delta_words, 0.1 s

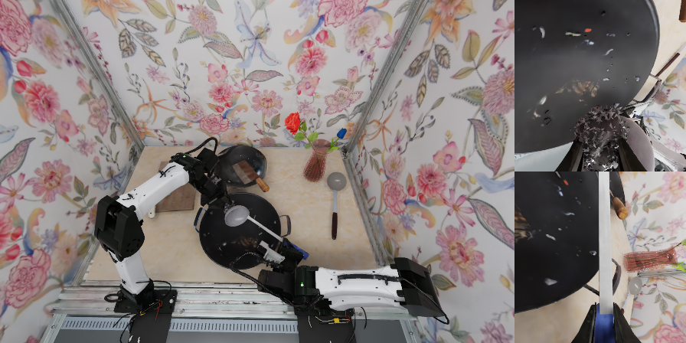R 103 757 292, -3 39 92, 40 -84 36, 18. L -106 708 416, 56 81 -16, 81 -50 31, 30. Camera 875, 1 77 64, 100 -1 0

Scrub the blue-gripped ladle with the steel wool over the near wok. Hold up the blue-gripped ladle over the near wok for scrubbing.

R left 5 down 2 near 1 tipnear 1 tipleft 2 close 18 L right 25 down 10 away 7 tipright 1 close 30
